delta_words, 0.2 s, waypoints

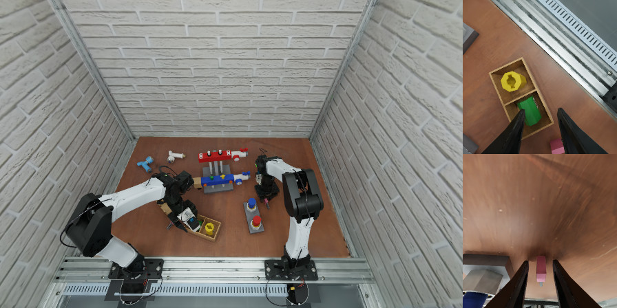R 166 870 438, 4 99 -16, 97 0 25, 35. L -172 801 287, 35 87 -35, -71 0 -70, 46. Camera 889, 0 77 64, 100 0 0

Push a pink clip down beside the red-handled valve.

R tipaway 0 close 35 L right 0 open 1
